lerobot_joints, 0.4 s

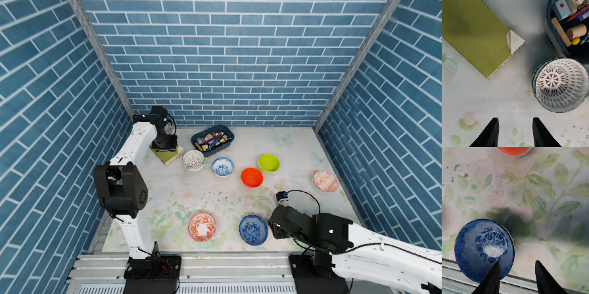R joints 64 50 37 -53 16 53, 130 -148 120, 41 22 -89, 16 -97 -17, 39. L joints -1 113 105 -66 2 -1, 444 291 169, 29 -4 -96, -1 -100 4, 38. Camera -55 63 796, 63 -1 -77, -1 -100 1
{"right_j1.pos": 63.9, "right_j2.pos": 50.1, "right_j3.pos": 37.2, "right_j4.pos": -53.2, "right_j5.pos": 16.1, "right_j6.pos": 53.3, "right_grip.pos": 42, "left_j1.pos": -0.6, "left_j2.pos": 113.1, "left_j3.pos": 105.5, "left_j4.pos": -65.5, "left_j5.pos": 1.9, "left_j6.pos": -1.0, "left_grip.pos": 41}

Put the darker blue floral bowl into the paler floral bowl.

{"right_j1.pos": 61.4, "right_j2.pos": 52.0, "right_j3.pos": 37.9, "right_j4.pos": -53.9, "right_j5.pos": 9.7, "right_j6.pos": 51.5, "right_grip.pos": 41, "left_j1.pos": -0.3, "left_j2.pos": 112.3, "left_j3.pos": 106.5, "left_j4.pos": -67.7, "left_j5.pos": 0.0, "left_j6.pos": -0.2, "left_grip.pos": 41}
